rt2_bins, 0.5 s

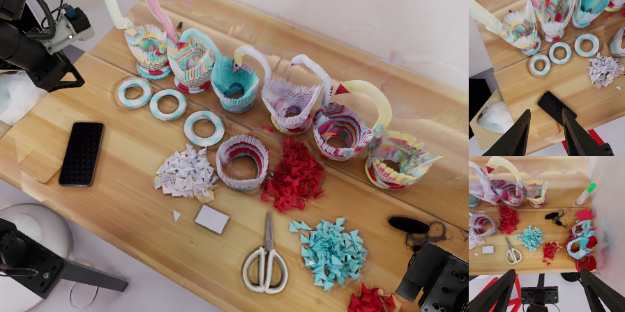R 275 -360 320, 46 -1 -89, -3 -100 0, 92. L 346 350 201, 38 -15 -91, -38 -92 -1, 47. Camera 112 -144 778, 36 20 -91, 48 -88 0

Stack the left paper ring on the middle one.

0 128 128 128 128 128 128 0 158 124 84 128 130 81 128
